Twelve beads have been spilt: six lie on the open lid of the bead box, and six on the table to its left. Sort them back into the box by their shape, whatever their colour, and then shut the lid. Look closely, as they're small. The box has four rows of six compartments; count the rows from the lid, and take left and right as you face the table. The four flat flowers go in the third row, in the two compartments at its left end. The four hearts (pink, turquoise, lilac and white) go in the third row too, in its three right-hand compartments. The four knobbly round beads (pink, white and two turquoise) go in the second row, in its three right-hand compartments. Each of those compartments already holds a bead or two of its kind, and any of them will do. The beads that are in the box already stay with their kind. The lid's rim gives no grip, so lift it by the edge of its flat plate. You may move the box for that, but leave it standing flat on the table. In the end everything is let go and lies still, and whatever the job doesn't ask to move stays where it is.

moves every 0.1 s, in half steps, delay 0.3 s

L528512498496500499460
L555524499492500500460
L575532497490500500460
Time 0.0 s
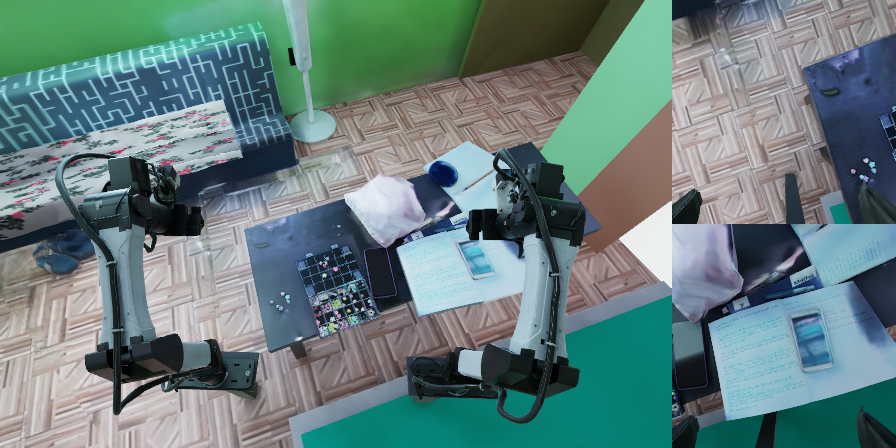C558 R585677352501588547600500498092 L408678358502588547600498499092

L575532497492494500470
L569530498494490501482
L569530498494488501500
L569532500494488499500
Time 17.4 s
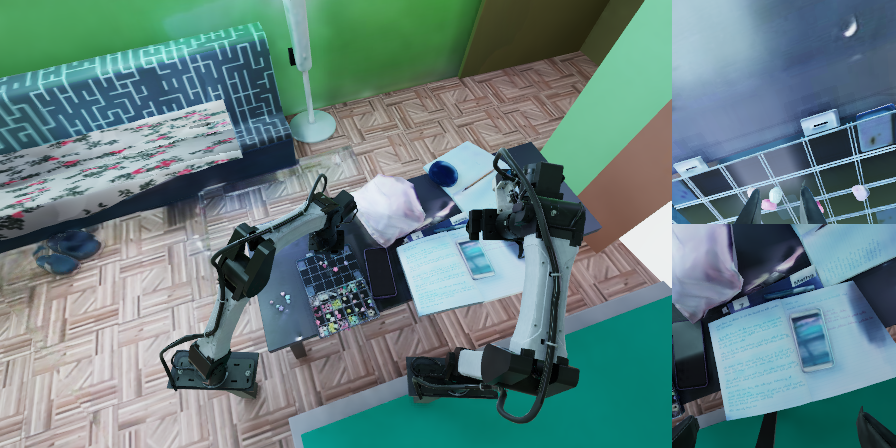C558 R585677352501588547600500498092 L490747371501600501600499500021

L569478478503456495500
L563490477502452498500
L552496483500448498500
L547496488502446498500
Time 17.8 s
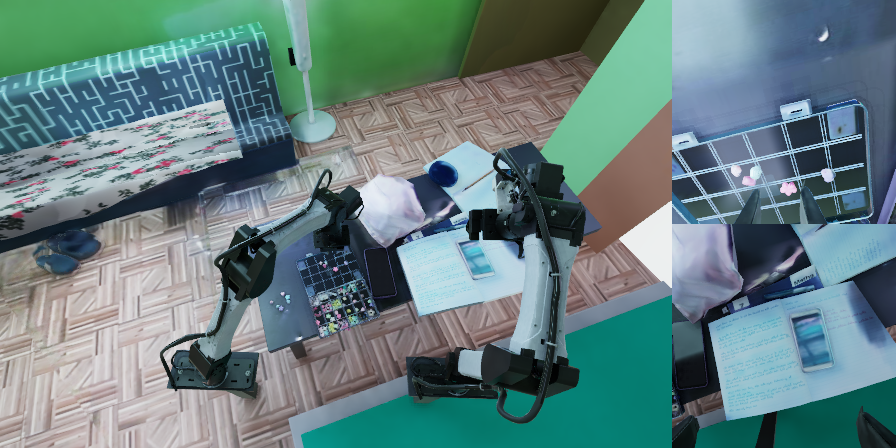C558 R585677352501588547600500498092 L497742370502600502599498513021

L539500490502446498500
L533500489502446498500
L527494492502460498500
L524494495504470497500
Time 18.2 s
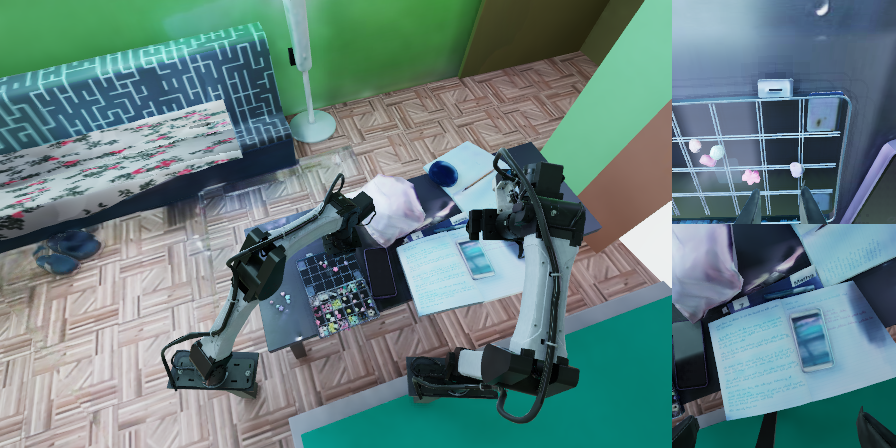C558 R585677352501588547600500498092 L501743368500600501594499534021

L522496498503478495500
L522500496504484497500
L519504494504490497500
L517508494502494498500
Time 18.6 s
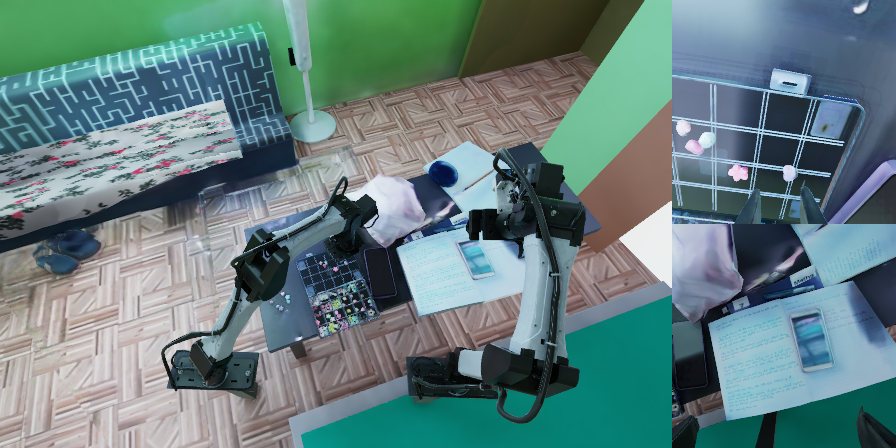C558 R585677352501588547600500498092 L502745367499600500586500551021

L513512491
L510510488
L510508488
L510506488
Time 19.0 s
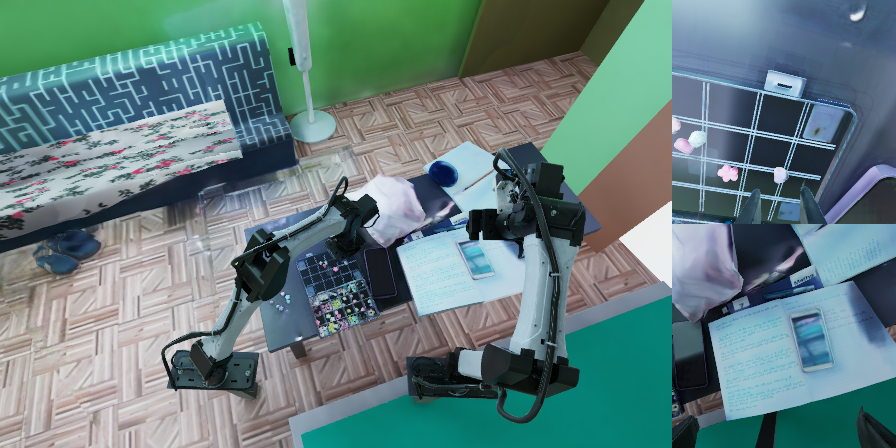C558 R585677352501588547600500498092 L504745368501600502584498555021

L510504488
L510504488
L510504488
L510502490
L507502493
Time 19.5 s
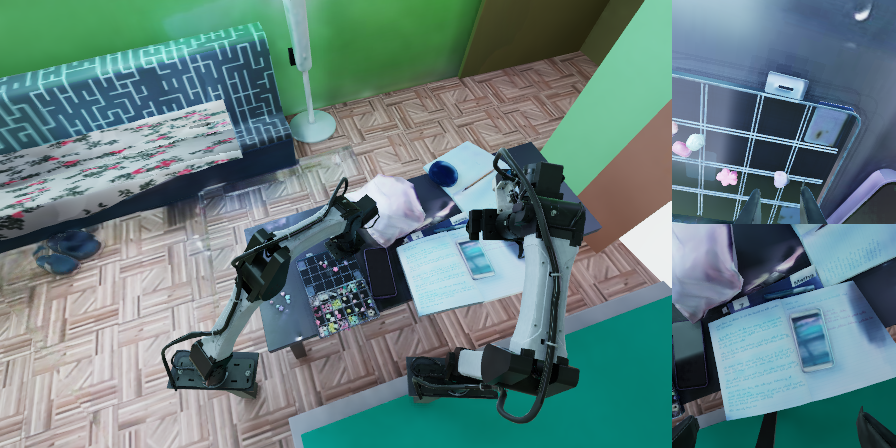C558 R585677352501588547600500498092 L504746368501600502583499555021

hold
hold
hold
hold
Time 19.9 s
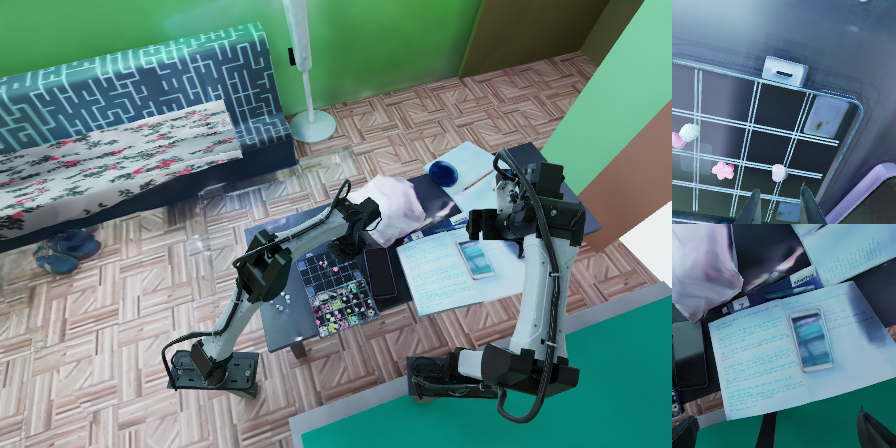C558 R585677352501588547600500498092 L505747366501600501583499556021

L498506502
L496512503498500502500
L496512503
L496516501
L498512502498500502500
L499508504
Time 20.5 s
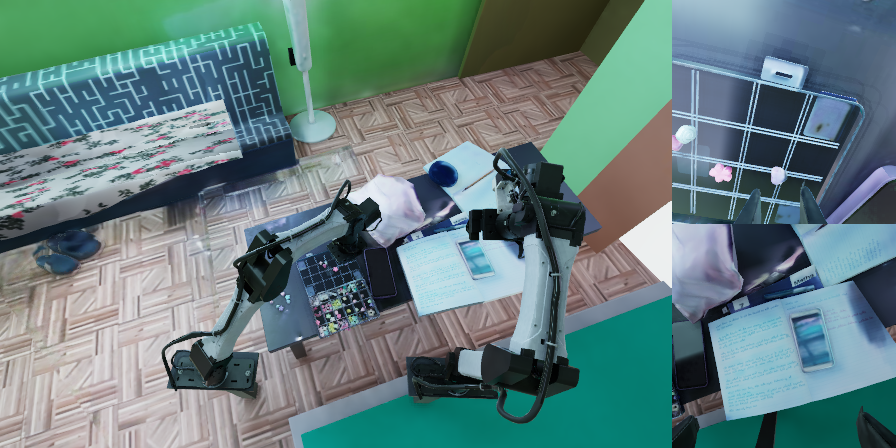C558 R585677352501588547600500498092 L505748366500600501583500556021

L499512504
L499510506
L501504506
L499504506
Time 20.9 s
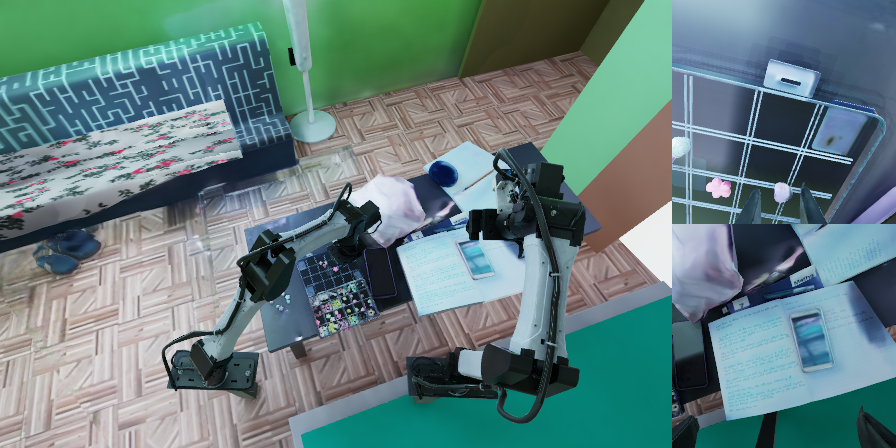C558 R585677352501588547600500498092 L504751366498600499583502556021

L499504504
L499504504
L498504502
L496504503
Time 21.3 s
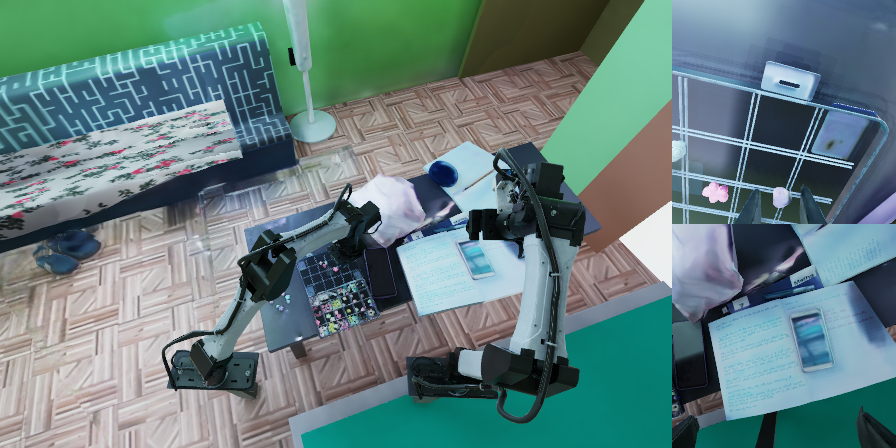C558 R585677352501588547600500498092 L505751366499600500583501556021

L496504503
L496504503
L496504503
L496504501
L496504501
L496504501
L496504501
L496504501
L496504501498500502485
L496504501498500502485
L494504499499500504494
L494504499
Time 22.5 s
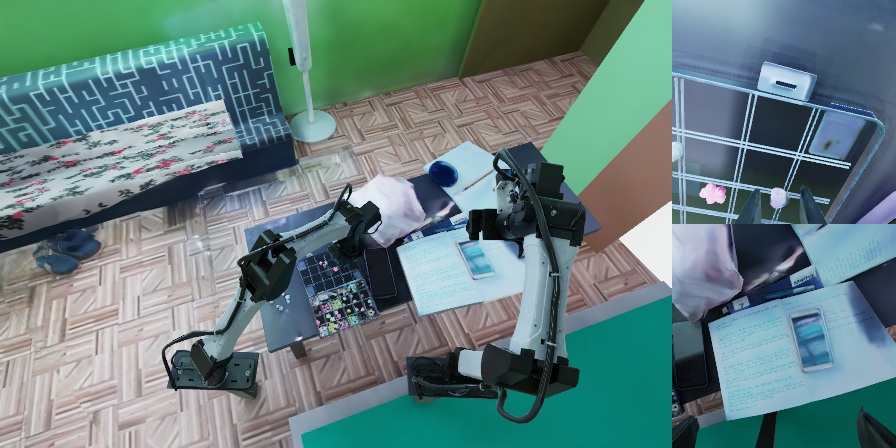C558 R585677352501588547600500498092 L506751367500600501583499556011

L494504499
L494502499
L501468506505500497491
L508436511510500490491
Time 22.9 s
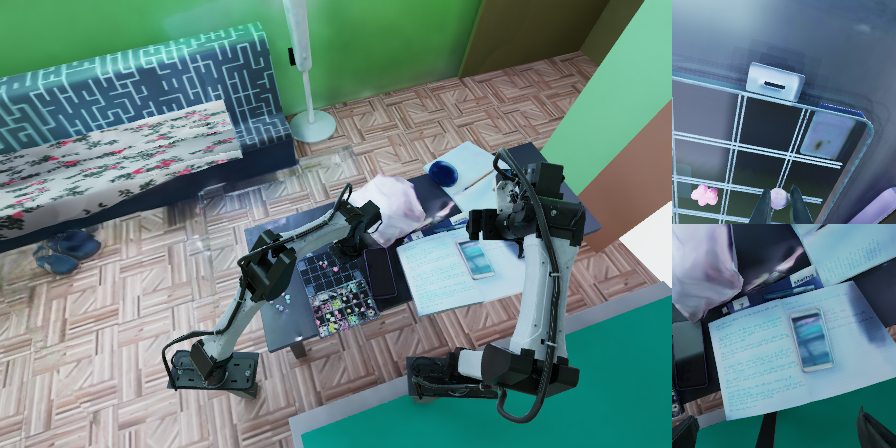C558 R585677352501588547600500498092 L505751367500600501583500556009

L514422499512504487491
L518406488512506487491
L527404464512508487491
L537406439513512485491
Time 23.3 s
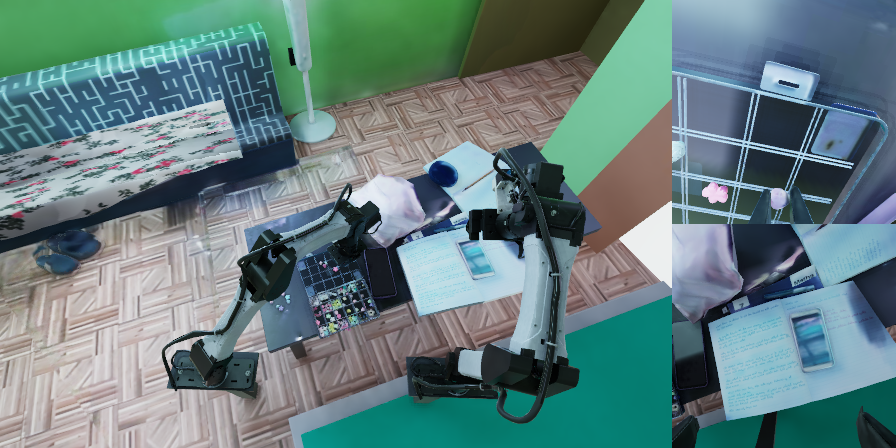C558 R585677352501588547600500498092 L504751365498600499583503556009

L537418429512512487491
L533432424510510488491
L532442426510510488491
L526444448510506488491
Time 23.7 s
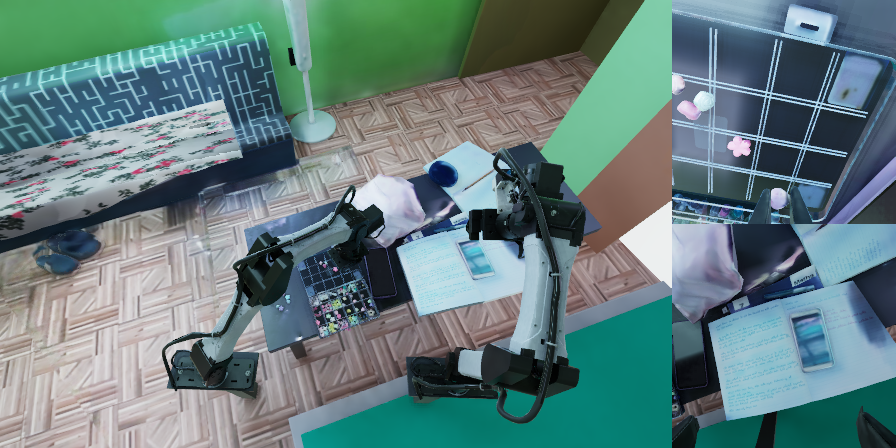C558 R585677352501588547600500498092 L506745356497600499586503551009

L527446454510508488491
L527448454509508486491
L527452452509512486491
L529452451507514486491
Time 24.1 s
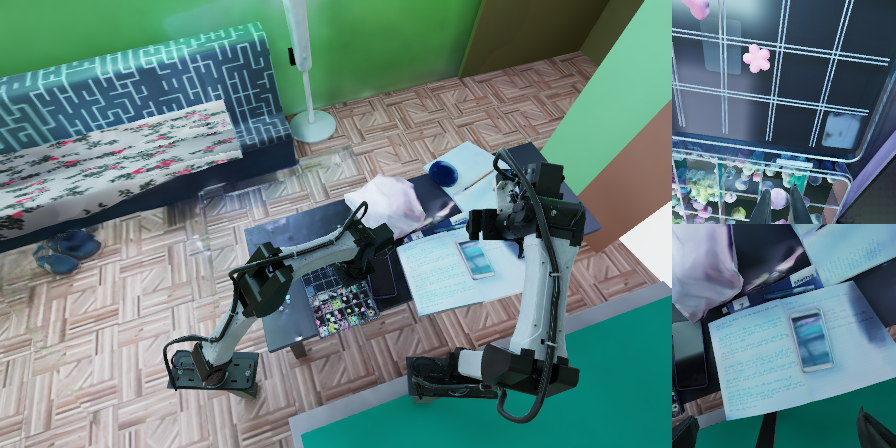C558 R585677352501588547600500498092 L508745345495600498589505545009

L527452462507514486491
L524456469507514486491
L521454481507510486491
L522454485507512484491
